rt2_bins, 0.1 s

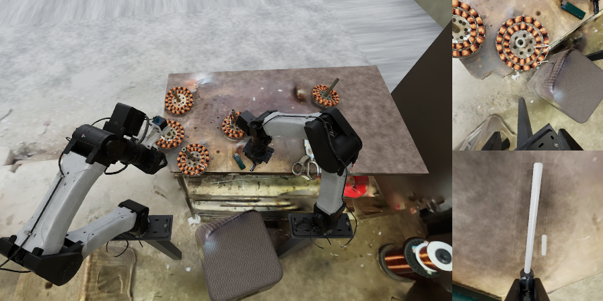R 250 -106 19, -2 -1 -100, -52 -85 2, 14. L 148 221 228, 31 -28 -91, -56 -82 6, 50. Camera -198 22 862, 51 -1 -86, -1 -100 0

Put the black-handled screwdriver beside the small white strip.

0 128 128 126 128 128 128 255 128 128 128 128 128 128 121
